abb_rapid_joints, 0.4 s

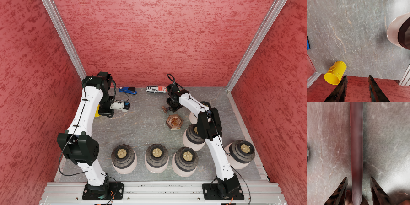R joints 24 145 126 -49 8 79, 534 -88 22, 39 3 -92, -77 -54 -34, 43. L joints -4 100 110 -92 0 87, 332 280 230, 11 -1 -99, -99 0 -11, 40. Camera -116 59 882, 62 -1 -78, 0 -100 1
T_ROB_R: MoveAbsJ [23.5,145.0,126.3,-49.2,8.3,78.7], vmax, fine, tool0;
T_ROB_R: g_MoveTo 43.5;
T_ROB_L: MoveAbsJ [-4.0,100.4,110.0,-92.1,-0.3,87.2], vmax, fine, tool0;
T_ROB_L: g_MoveTo 40.4;

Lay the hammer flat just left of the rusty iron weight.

T_ROB_R: MoveAbsJ [23.3,146.4,128.3,-48.3,8.5,78.6], vmax, fine, tool0;
T_ROB_R: g_MoveTo 42.4;
T_ROB_L: g_MoveTo 40.6;
